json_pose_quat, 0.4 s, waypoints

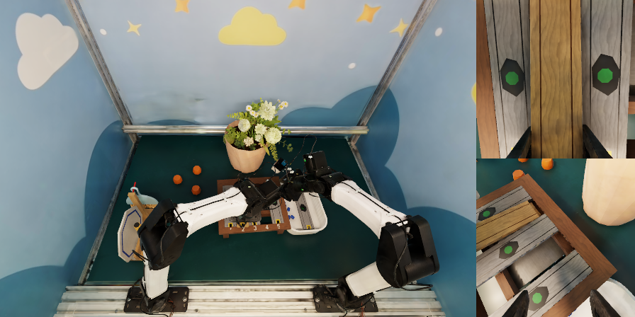R 352 -112 153, 37 60 -71, 85 -53 -1, 60. L 259 29 105, 33 10 -94, 5 -99 -9, 43. Camera -125 58 890, 64 -1 -77, 0 -100 2
{"right": {"position": [0.352, -0.112, 0.153], "rotation": [0.190, -0.810, -0.444, -0.333], "gripper": 0.060}, "left": {"position": [0.259, 0.029, 0.105], "rotation": [0.048, -0.984, -0.018, -0.170], "gripper": 0.043}}

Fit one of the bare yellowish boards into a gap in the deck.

{"right": {"rotation": [0.190, -0.809, -0.444, -0.334], "gripper": 0.061}, "left": {"position": [0.258, 0.029, 0.099], "rotation": [0.022, -0.985, -0.027, -0.167], "gripper": 0.000}}
